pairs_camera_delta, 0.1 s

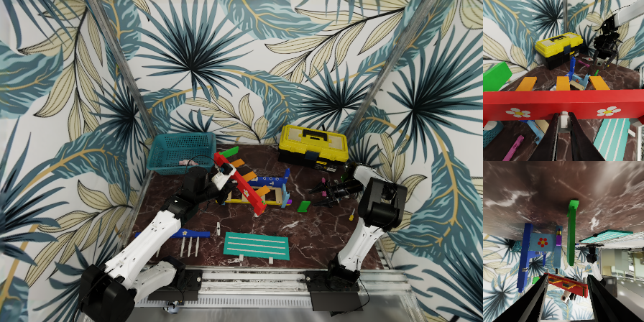R 325 168 869, -86 36 37, 9 80 -59, 59. L -31 86 742, 72 -18 67, 60 64 -47, 17. Camera 893, 2 -63 -78

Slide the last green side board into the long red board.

R: position x=+1 y=-1 z=-9 rotation rx=+6.7 ry=-1.0 rz=-13.1 grip=+1 | L: position x=-1 y=-3 z=-10 rotation rx=+2.8 ry=+6.0 rz=-3.1 grip=-17
